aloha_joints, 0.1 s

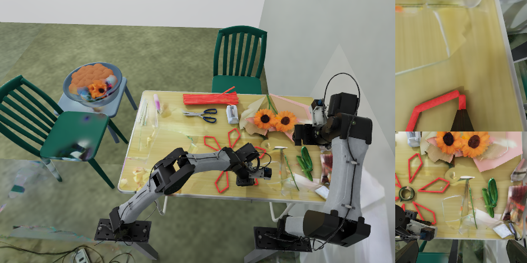R joints -12 77 97 -84 -6 -12, 273 -353 317, 46 1 -89, 1 -100 0, 92. L joints -61 140 108 -31 21 32, 227 -214 15, -11 -55 -83, -99 14 4, 2. Camera -185 1 985, 57 3 -82, 5 -100 -1
[-1.057, 2.449, 1.888, -0.539, 0.369, 0.555, 0.02, -0.218, 1.337, 1.702, -1.468, -0.108, -0.210, 1.00]

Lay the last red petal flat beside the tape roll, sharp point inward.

[-1.047, 2.444, 1.901, -0.528, 0.403, 0.589, 0.00, -0.218, 1.337, 1.702, -1.468, -0.108, -0.210, 1.00]
